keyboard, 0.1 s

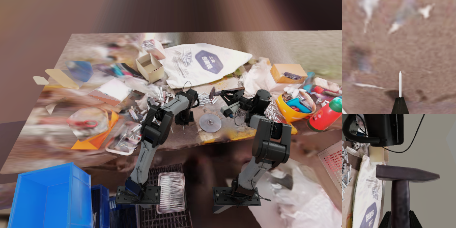R 243 727 598, -80 4 60, -2 -100 4, 21. L 49 934 542, 0 100 1, 100 0 3, 1. Camera 946, -2 83 55, 100 3 0

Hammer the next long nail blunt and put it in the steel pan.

R> f6 x21 L> d1 r10 w2 i2 e1 l1 x1
